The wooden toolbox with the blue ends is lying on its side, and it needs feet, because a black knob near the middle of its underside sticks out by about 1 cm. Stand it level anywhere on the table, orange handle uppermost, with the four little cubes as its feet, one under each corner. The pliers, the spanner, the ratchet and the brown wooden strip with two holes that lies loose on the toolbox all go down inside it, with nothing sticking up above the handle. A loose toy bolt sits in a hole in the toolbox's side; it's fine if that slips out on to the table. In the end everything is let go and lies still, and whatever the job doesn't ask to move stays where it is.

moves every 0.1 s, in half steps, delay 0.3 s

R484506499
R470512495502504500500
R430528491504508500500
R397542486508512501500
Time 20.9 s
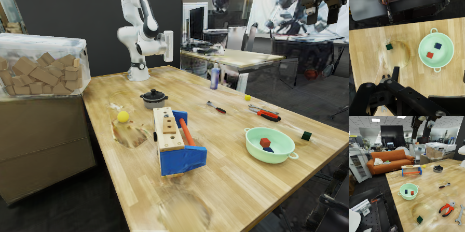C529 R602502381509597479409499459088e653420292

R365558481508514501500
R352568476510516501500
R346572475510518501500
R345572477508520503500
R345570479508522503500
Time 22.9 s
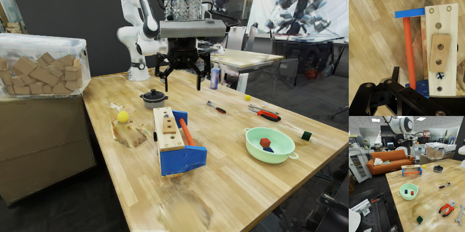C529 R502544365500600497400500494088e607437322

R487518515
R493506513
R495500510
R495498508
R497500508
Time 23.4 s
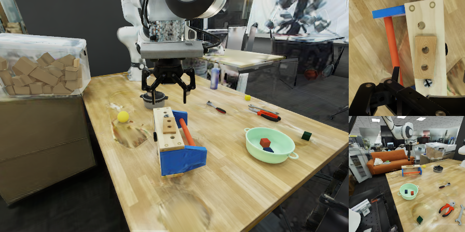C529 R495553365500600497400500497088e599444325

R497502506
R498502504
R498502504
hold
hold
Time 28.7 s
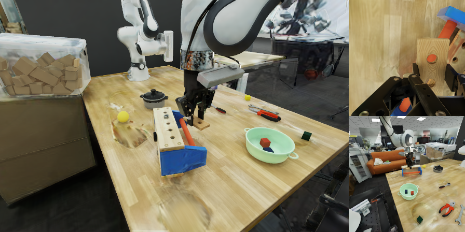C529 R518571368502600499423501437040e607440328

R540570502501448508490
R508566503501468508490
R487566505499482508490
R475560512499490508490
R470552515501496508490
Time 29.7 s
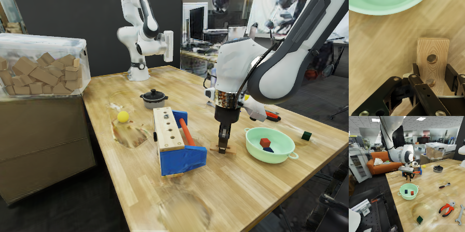C529 R541597366503600498467499406040e608443336

R464512519501500506490
R464510519501502506490
R464508519503502506490
R464508519503502506490
R466506519503502506490
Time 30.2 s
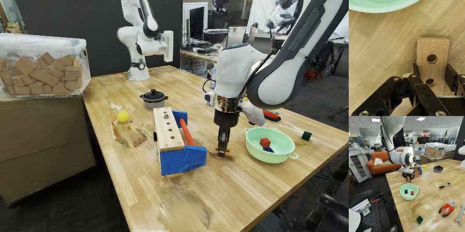C529 R540600366502600498468499405040e607445337

R466506519501502506490
R466504519501502506490
R466504519501502506519
R466502519501502506519
R466502519501502506519
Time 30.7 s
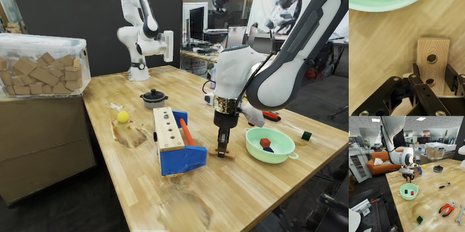C529 R540601366502600499468499405040e606446338

R470502515502502504512
R479504508
R490504503
R496502498
R498500496
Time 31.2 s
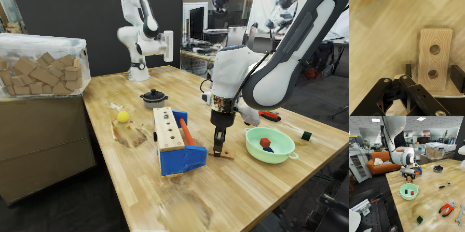C529 R537601368500600499468500405059e605447338

R500498496
R502496498
R502496498
R504496500
R504496500
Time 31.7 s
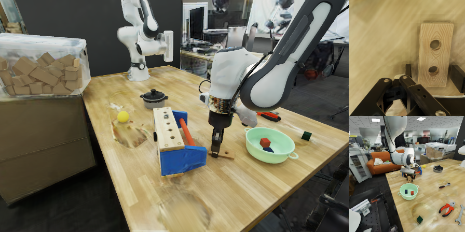C529 R536601368500600499467499405059e605448339

R504496500
R504496500
R504496500
R504496500
R504496500
R504496500
R504496500
R504498498
R504498498
R504500496
R504500496
R502500498
R502500498
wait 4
R502488498
R504476496
R509440495
R515410493500502500500
R535384491496518498485
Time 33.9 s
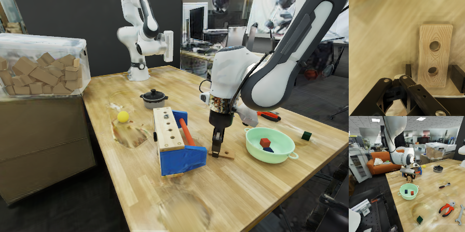C529 R536601368500600499467499405059e606447338

R553368489492532497485
R590382484486558495488
R618400479485580493500
R641426475481598490500
R647444470481606488500
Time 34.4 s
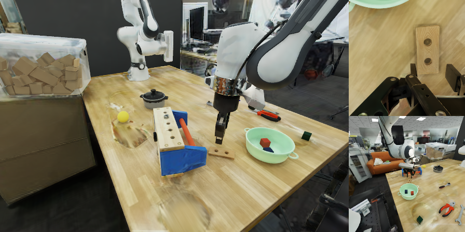C529 R539585368499600498457498410045e614438333

R645472469481610486500
R641494471481610484500
R619526475483594484500
R594550481485580487500
R553564487491554491500
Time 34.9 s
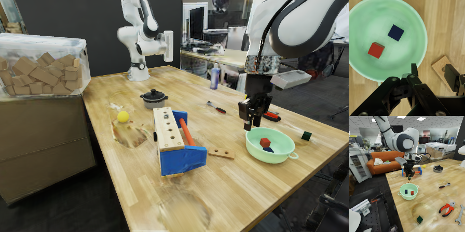C529 R565574365502599487413495452044e627427321

R518572496494532497500
R494566499498518502500
R482556504498510504500
R479538506500506504500
R479522510
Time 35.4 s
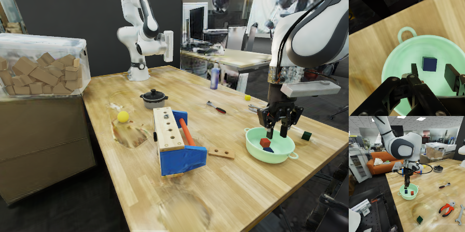C529 R582582362503598480401501489044e630426321

R479512512
R479506512
R479506512
R479506512
R481506510
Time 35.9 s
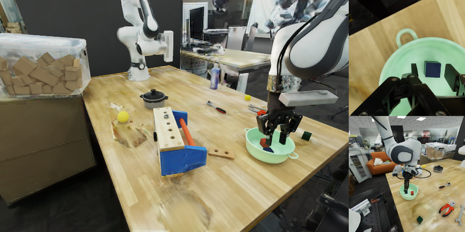C529 R582587361503598479400501491044e627428326

R485508507
R490506503
R494504501
R498502500
hold
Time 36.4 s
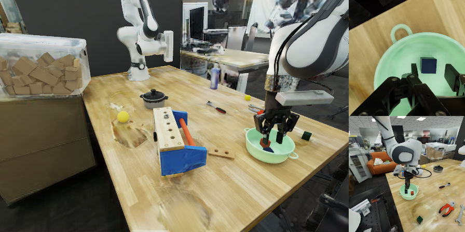C529 R580588362501598479400500493044e627429327

hold
R502498498
R502498498
R502498498
R502498498
R502498498
R502498498
R502498498
R502504500
R500512500500500500500
R500528502
R498544502498502498500
R500554500
R498556502
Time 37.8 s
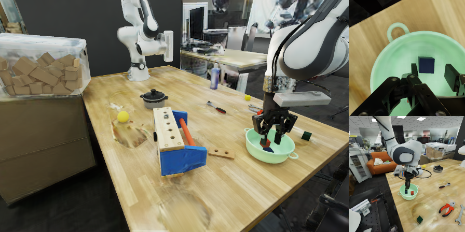C529 R579589363501598479400499493044e626430328

R498548504
R495538506
R497528506
R497518506
R497512506
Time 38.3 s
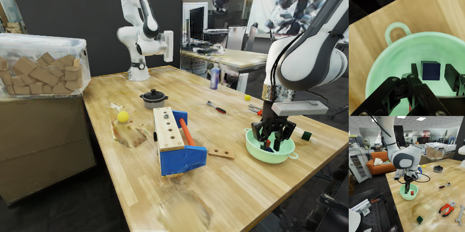C529 R580596362501598479400500494044e623433333

R497510506
R497508506500500500460
R497508506500500500460
R500506504500500500460
R500504502500500500470
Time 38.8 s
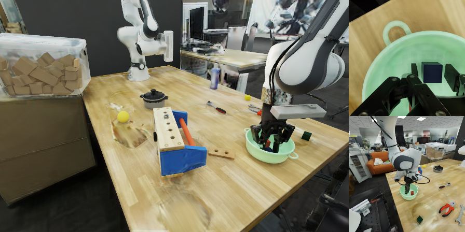C529 R580598362501598478400500494043e622435335

R502504502500502500476
R502502500500502500476
R502502500500502500476
R502502500
R502502500
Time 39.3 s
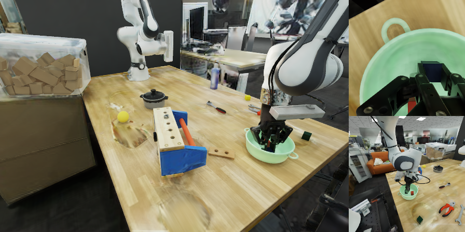C529 R580598362501598479400500494025e621435335

R502502500
R502502500
R502502500
hold
hold
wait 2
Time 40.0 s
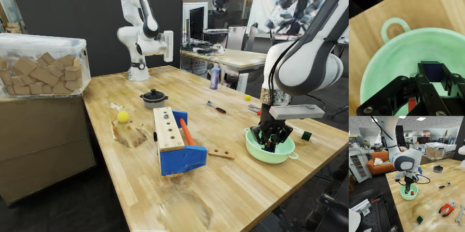C529 R580598363501598479400500494025e622435335

hold
R502494496
R505484494
R507460493
R509436491
R507408491
R507384487500496498490
R488372497500486498490
R471370507500476498490
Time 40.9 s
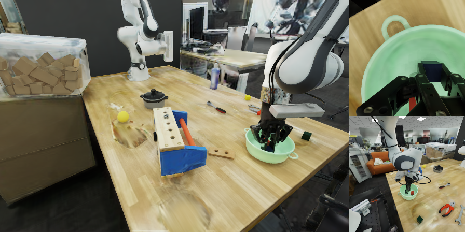C529 R580597364500598479400499495025e623434334

R439388532500460500490
R410408556498446500490
R387444574496436498490
R370476584494430497490
R368514582492430497490
